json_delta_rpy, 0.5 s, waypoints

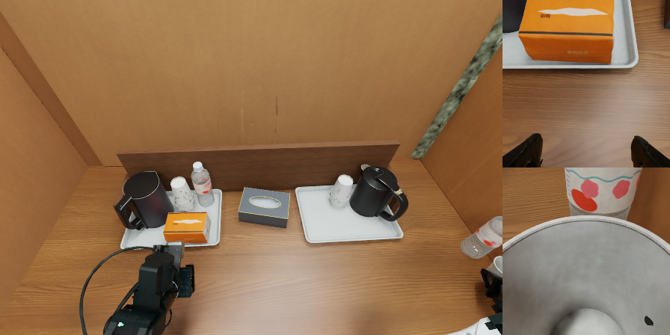R 198 -675 82, 87 -21 -45, -23 -97 0, 60. L 216 233 153, 71 1 -70, 1 -100 0, 54. Camera -43 31 820, 69 0 -73, -2 -100 -2

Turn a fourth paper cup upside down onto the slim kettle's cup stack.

{"right": {"position": {"x": 12.1, "y": 36.7, "z": 15.6}, "rotation": {"roll": -7.3, "pitch": 14.7, "yaw": 9.9}, "grip": 0.60}, "left": {"position": {"x": 0.1, "y": -0.1, "z": 0.0}, "rotation": {"roll": 0.0, "pitch": 0.0, "yaw": -0.1}}}
